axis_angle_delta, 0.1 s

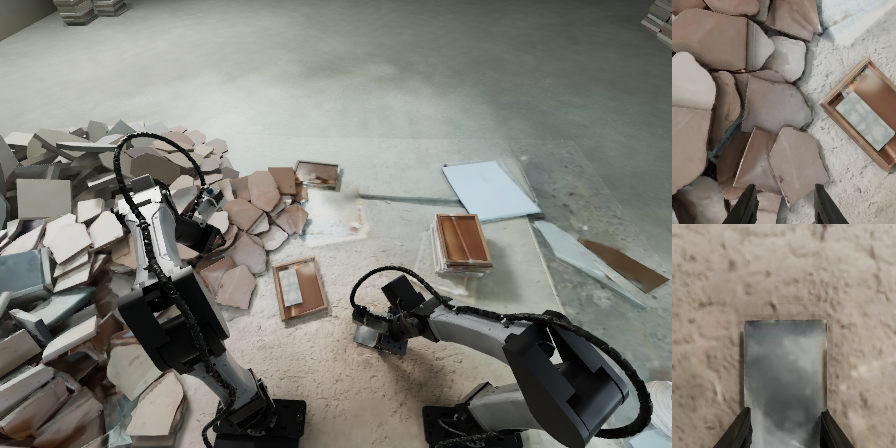R 187 -44 17, 10 38 -92, 96 -27 -1, 45. L 349 374 207, 45 -23 -87, -43 -90 1, 39. Camera -101 43 824, 64 4 -77, 4 -100 -2

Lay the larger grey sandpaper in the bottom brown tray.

right position: 0.0 0.0 1.4; rotation: 0.90 -0.34 0.28 0.1; gripper: 0.0
left position: 0.0 0.0 0.0; rotation: 0.82 0.36 0.45 0.1; gripper: 4.0
